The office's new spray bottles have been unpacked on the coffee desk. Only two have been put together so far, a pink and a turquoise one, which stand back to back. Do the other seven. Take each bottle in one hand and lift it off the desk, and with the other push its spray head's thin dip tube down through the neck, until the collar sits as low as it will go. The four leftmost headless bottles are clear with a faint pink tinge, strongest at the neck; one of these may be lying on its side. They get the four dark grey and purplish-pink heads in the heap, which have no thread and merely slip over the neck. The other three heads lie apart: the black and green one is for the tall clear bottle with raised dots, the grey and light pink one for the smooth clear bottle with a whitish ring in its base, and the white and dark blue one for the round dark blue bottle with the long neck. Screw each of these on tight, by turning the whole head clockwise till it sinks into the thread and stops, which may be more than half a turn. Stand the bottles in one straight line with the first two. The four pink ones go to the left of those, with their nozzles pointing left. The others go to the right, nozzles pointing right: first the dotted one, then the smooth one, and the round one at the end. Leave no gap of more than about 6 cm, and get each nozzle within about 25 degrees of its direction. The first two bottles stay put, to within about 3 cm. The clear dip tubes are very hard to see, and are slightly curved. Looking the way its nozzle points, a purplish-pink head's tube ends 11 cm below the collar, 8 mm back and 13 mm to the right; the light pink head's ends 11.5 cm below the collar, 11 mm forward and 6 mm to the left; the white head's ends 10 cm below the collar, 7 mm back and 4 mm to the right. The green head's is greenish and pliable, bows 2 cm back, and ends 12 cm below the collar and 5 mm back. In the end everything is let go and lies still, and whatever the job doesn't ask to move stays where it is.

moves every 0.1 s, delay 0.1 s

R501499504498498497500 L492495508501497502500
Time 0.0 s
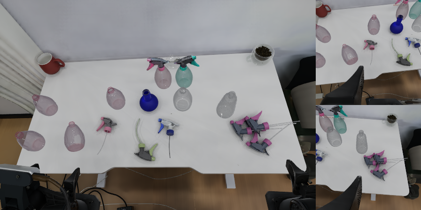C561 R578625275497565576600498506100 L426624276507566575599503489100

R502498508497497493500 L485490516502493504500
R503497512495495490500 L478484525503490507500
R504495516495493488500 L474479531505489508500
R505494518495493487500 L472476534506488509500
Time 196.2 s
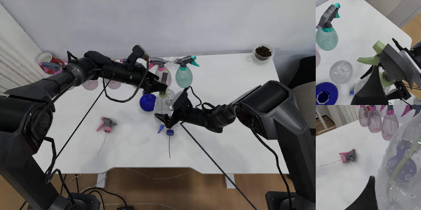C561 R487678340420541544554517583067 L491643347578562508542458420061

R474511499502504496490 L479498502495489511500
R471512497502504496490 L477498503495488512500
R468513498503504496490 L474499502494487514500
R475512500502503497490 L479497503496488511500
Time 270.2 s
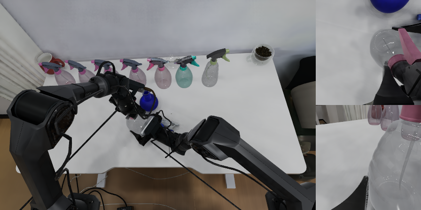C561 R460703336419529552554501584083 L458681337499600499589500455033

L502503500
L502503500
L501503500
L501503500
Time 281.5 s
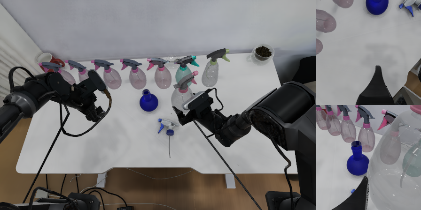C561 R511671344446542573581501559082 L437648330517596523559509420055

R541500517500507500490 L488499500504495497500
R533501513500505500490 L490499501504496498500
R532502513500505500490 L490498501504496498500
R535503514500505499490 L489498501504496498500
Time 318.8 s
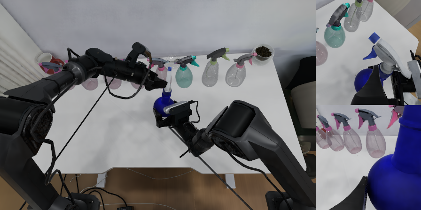C561 R490681344450533580586523545086 L491643350573567513551459424061

R474525494507495493490 L485503502491479513500
R474525494507495493490 L485503503491479513500
R475525495506495493490 L485502503492479513500
R475525496506495493490 L485501504493479513500
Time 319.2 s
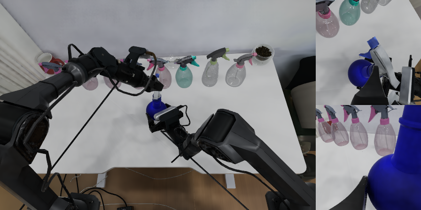C561 R482688344447530580585514551086 L485647347557581515572460443061

R476526497505495493490 L487499506494480513500
R477528497505495494490 L488499506494480512500
R479530499503496494490 L489500504493480512500
R482531500502497495490 L489503502492480512500
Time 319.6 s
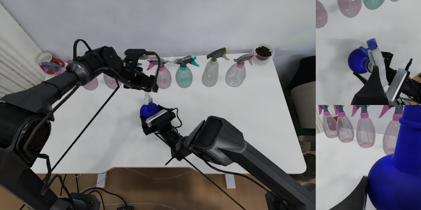C561 R474694345445526579583506555086 L479649347538591516588470463061

R488529499500498495490 L489507501491481512500
R493525497499498496490 L490509501491481512500
R496521495499498497490 L490510501491481512500
R497518494499499498490 L491511501492481512500
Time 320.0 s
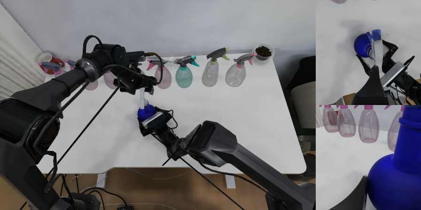C561 R471701347445526579583503556086 L474653345519598509597483485061

R498516494 L493512501493483510500
R498513494 L496512502495487508500
R498510494 L498510502497490506500
R498509494 L500507503498492504500
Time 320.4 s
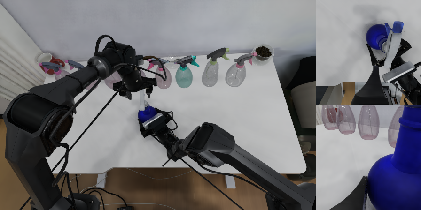C561 R471704347445526579583503556086 L470659344504600502600496504061

R498508494499498498490 L502503504500495502500
R498508494499498498490 L504502505501496500500
R498508494 L505502505502497500500
R499508494 L505502505502498499500
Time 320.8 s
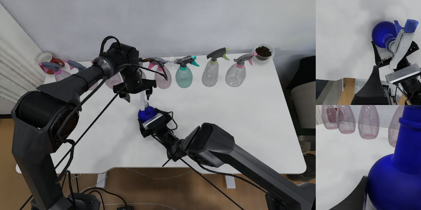C561 R471704347445526579583503556086 L468661344499600498599501510061

R499507495499499498514 L506500505
R498504496499499498514 L506498506503499499500
R499504497499499499511 L506497506503499498500
R500504498 L507497506503500498500
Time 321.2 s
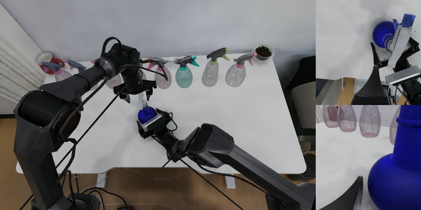C561 R470705346445527579582502557098 L468662343498600497599502511061

R501503499 L507496505503500498500
L507496505503500498500
R499500501 L506497505503500498500
R499498502500500499500 L504498504
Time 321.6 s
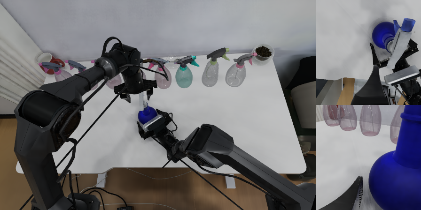C561 R470706345445528579582502557098 L468662344498600498599502511061

R498497502 L503498503
R498496503 L502498502
R498494503500500500492 L502498501
R499494503500500500492 L501498501
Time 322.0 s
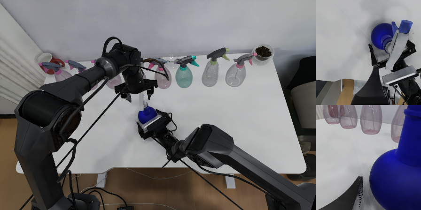C561 R470706345445529578582501557096 L469662344499600499599501511061

R499494503501501500485
R499493503501501500485
R499493503501501501485
R499493503501500501485
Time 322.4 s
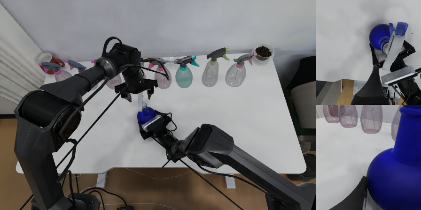C561 R470707345445530578582501558085 L469662344499600499599501511061

R499493503501500501492
R499494502501501501492
R500496502500501501492
R501498501
